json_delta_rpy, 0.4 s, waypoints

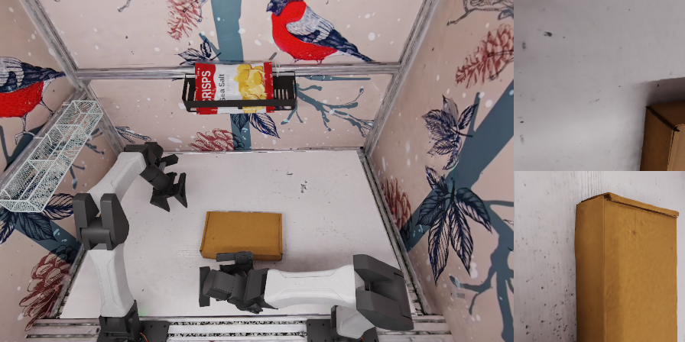R 166 -21 103, 65 31 -70, 74 -4 67, 74. L 376 227 103, 0 -38 -93, -2 -93 38, 74. Camera -127 -76 887, 65 1 -76, 0 -100 -2

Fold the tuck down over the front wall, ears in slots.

{"done": true}
